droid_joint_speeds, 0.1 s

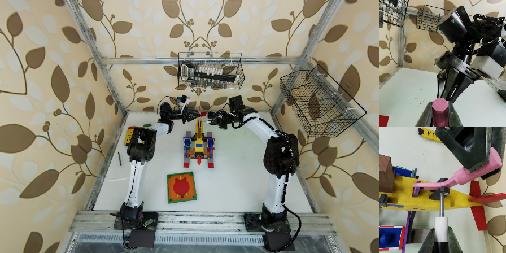R joints 15 116 99 -33 -40 -69, 470 -64 194, 30 75 -59, 91 -3 41, 13. L joints -14 136 97 58 76 -30, 489 5 245, -3 -100 7, -98 4 21, 15. Camera -124 31 871, 64 3 -77, 2 -100 -2

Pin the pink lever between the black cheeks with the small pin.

[0.00, 0.00, 0.01, -0.01, 0.00, 0.00, 1.00, 0.00, 0.00, 0.00, 0.00, 0.00, 0.00, 1.00]
